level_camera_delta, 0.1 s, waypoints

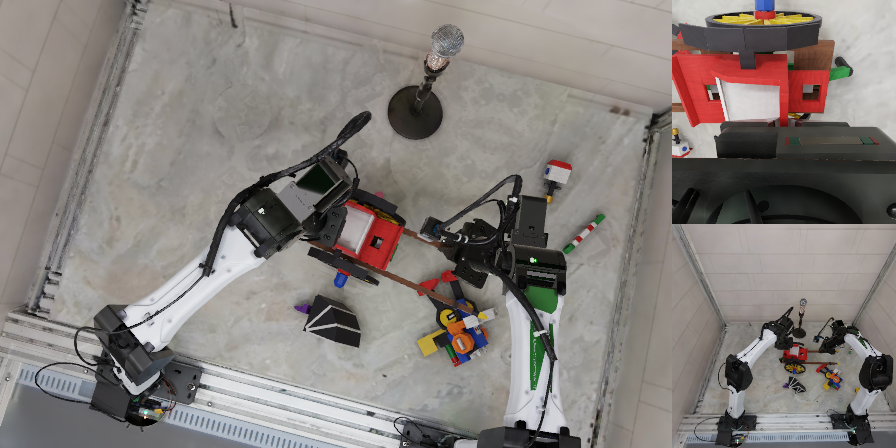R 198 984 88, -45 87 21, -42 0 -91, 10. L -9 942 135, 34 93 11, -88 27 40, 6. Camera 1139, 0 99 13, 100 0 0

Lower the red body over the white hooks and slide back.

R500500500499500499490 L505506498502500499494
